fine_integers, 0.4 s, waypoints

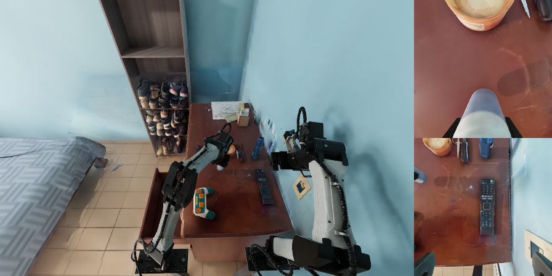R 270 -274 305, 45 1 -89, -3 -100 -2, 94. L 433 -44 94, 32 -17 -93, -44 -90 1, 39. Camera -96 43 839, 70 -1 -72, -2 -100 0
27005,-27445,30451,-30423,500,-7250,9400,43264,-4394,9449,29249,-6738,5448,3927

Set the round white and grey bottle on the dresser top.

26993,-27436,30461,-30419,505,-7252,9400,43178,-4116,7128,29440,-6797,5039,2826
